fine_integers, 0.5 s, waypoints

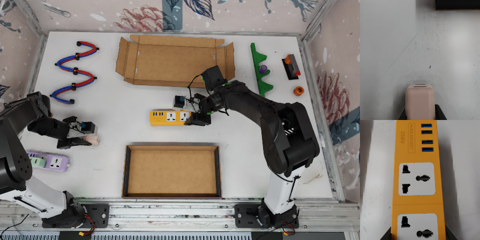R 336 -49 35, -3 60 -80, 100 1 -3, 48. L 250 296 31, -1 -57 -82, -100 1 1, 26. Camera -12 -4 847, 38 -2 -92, 0 -100 2
33580,-4897,3483,-18404,-18330,-5844,4801,24964,29562,3092,18561,-18808,5805,2620

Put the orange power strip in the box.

32159,-4009,13043,-18229,-18490,-6178,480,24919,29519,3091,18556,-18846,5872,0
